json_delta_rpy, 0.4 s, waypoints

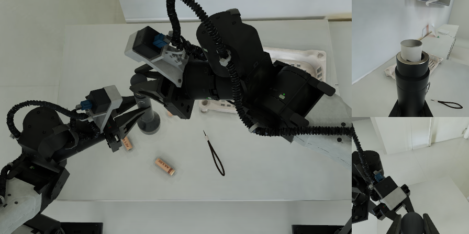R 245 90 299, 19 89 -42, 97 -23 -5, 27. L 248 103 182, 50 -86 -11, -86 -51 0, 21. Camera 1 4 853, 31 5 -95, 1 -100 -5

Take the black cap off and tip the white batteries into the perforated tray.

{"right": {"position": {"x": 5.3, "y": -0.7, "z": 2.8}, "rotation": {"roll": 0.4, "pitch": -1.2, "yaw": -0.5}, "grip": 0.24}, "left": {"position": {"x": -0.5, "y": -1.0, "z": 2.0}, "rotation": {"roll": -0.1, "pitch": 0.0, "yaw": -0.4}, "grip": 0.00}}
